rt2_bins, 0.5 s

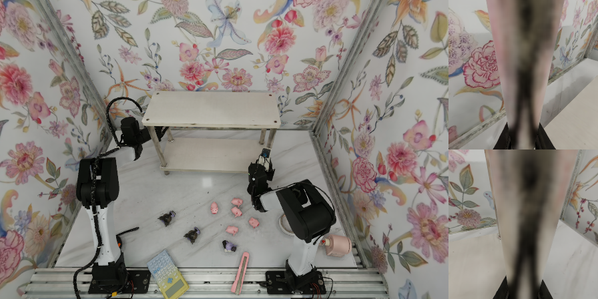R 446 -240 129, 92 -37 -16, -37 -93 2, 24. L 615 215 177, 76 -64 -14, -64 -76 1, 24. Camera -125 -57 876, 64 0 -77, 0 -100 0

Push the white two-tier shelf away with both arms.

0 128 130 129 127 129 131 79 128 128 127 128 129 128 80
